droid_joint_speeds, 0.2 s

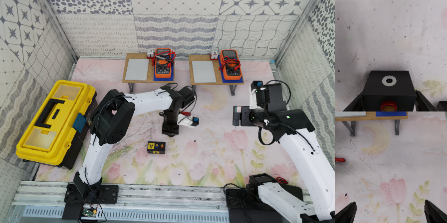R joints 12 55 55 -54 7 8, 257 -273 212, 58 0 -81, 1 -100 1, 92. L joints -46 127 94 -56 -2 45, 292 7 20, 1 0 -100, -100 3 -1, 65. Camera -143 -3 863, 53 3 -85, 3 -100 -2

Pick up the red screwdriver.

[0.00, 0.00, 0.00, 0.00, 0.00, 0.00, 0.00, 0.01, -0.01, -0.02, 0.03, 0.01, 0.01, 0.28]
